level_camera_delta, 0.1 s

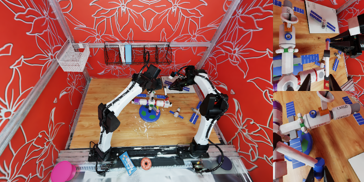R 275 659 583, -72 68 15, 35 16 92, 16. L 155 569 514, 53 71 47, 84 -53 -15, 31. Camera 863, 0 77 64, 100 -1 0

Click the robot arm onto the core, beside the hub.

R474491499505497512484 L500500500500500500499
